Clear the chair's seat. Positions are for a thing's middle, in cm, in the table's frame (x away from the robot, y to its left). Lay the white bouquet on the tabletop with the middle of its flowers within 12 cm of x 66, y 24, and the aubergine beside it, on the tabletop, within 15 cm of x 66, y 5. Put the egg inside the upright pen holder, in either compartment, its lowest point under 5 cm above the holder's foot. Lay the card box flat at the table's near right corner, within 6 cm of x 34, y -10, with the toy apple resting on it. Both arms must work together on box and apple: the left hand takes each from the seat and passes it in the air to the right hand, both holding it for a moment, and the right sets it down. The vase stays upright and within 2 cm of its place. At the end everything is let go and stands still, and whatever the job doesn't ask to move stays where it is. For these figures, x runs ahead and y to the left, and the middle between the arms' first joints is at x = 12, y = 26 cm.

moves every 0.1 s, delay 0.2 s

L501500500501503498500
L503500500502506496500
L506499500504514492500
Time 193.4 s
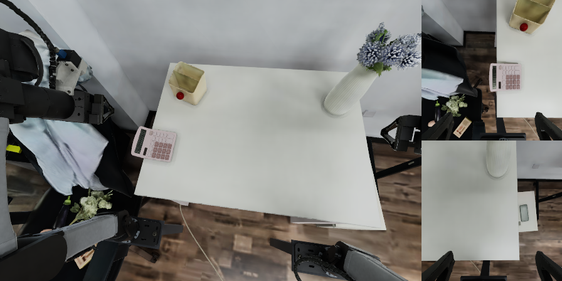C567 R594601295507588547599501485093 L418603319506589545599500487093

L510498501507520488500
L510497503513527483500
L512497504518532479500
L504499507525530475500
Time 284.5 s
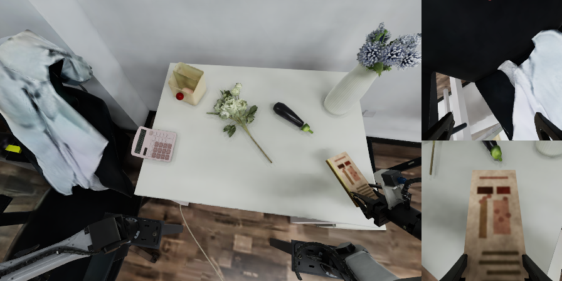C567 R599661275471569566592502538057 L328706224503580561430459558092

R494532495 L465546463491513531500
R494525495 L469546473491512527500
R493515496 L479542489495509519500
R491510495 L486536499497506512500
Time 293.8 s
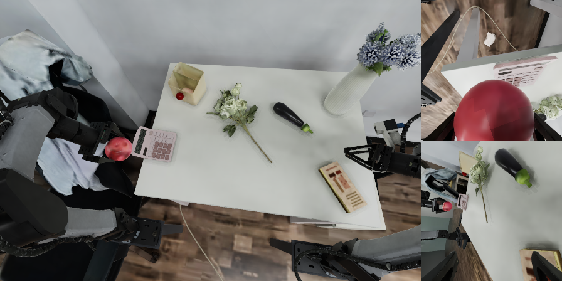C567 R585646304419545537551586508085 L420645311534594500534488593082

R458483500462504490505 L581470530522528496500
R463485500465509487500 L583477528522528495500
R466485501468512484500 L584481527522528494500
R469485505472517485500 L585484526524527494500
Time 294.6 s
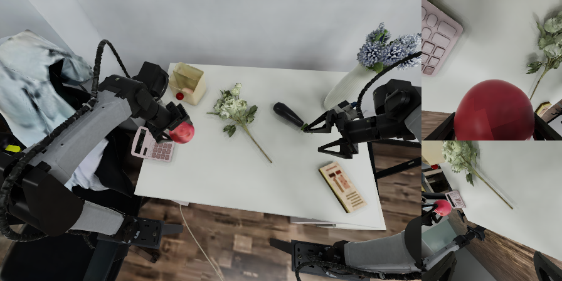C567 R558634309431572510561564454089 L472645322536593505583466545082

R464487537482529509500 L591480527537521487500
R461494540480527516500 L587476527539518484500
R457498543479525521500 L583474526540515483500
R458502539482520522500 L568473524536510483500
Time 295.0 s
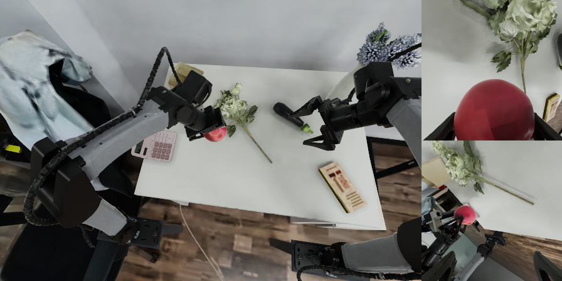C567 R546631319430570513540554426089 L501650326544587521588453509082

R459501534486515521500 L557470523533507483500
R466500526492510516500 L543465521528504484500
R472502518496506511500 L534462519524503485500
R482502511498503507500 L524462514518502487500
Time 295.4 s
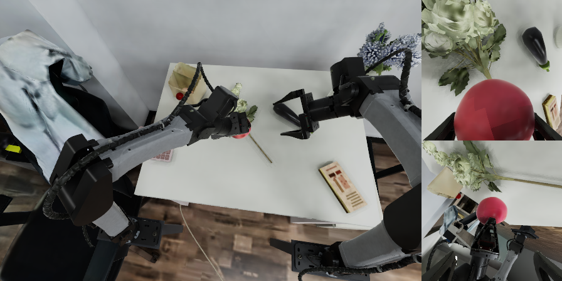C567 R536633327421560514520546414089 L514652329551578536585448492082

R489503507499502504500 L517464510513502489500
R494503505 L513467506510503490500
R495503503 L511470503508503491500
R495503502 L510472502507503492500
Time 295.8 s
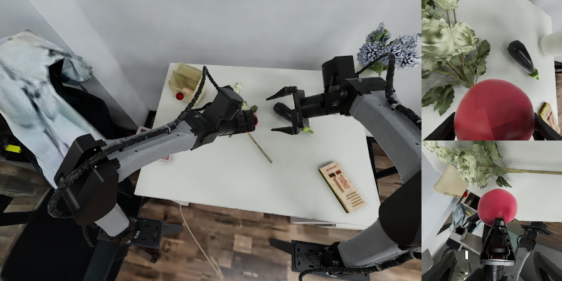C567 R533633329419556516514545412089 L518650332554572543583445487082

R495503501 L510472501506503492500
R495504501 L509473501506503493500
R496503500 L507475500504502494500
R498502500 L505478499503502495500
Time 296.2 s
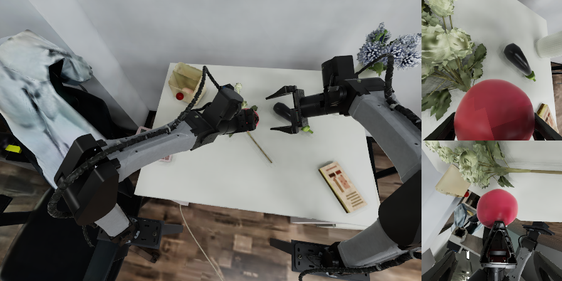C567 R532633330418556516514545412089 L519649333556569545581444485082

L504482498502501496500
L503488499502501497500
L502496500
hold
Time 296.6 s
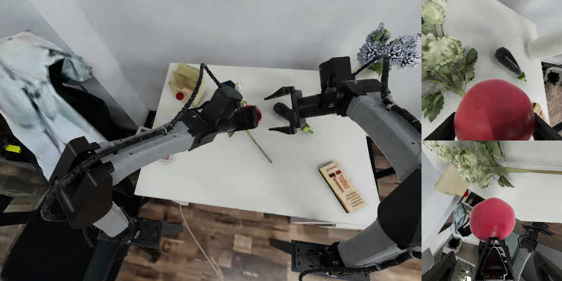C567 R532634330418555516514546412089 L520643332560565546578441481082

L499502501
L499502501
L499502501
L499502501
L499502501
L499502501
L499502501
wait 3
R498501501
R495503502
R489508504
R483512507
R477518510
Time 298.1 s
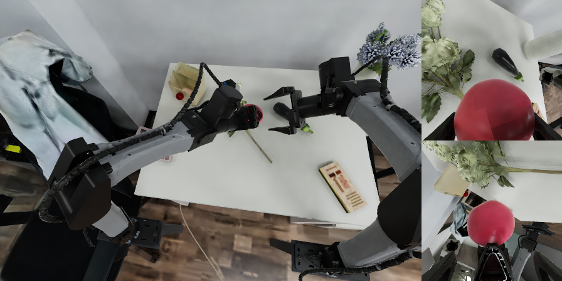C567 R531634330418555515514546412089 L520643332561565546578441481082

R474521513501501499500
R476521513502502498500
R478518514503503498500
R485513513503504498500
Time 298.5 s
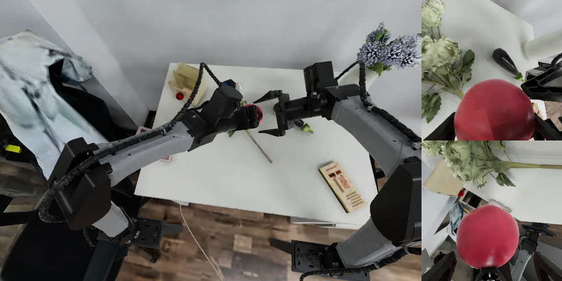C567 R522639330417555513516545412089 L520643332560565546578441481082

R489512512502503498500
R495509511501503498495
R499506509501503498495
R500503508501503498492
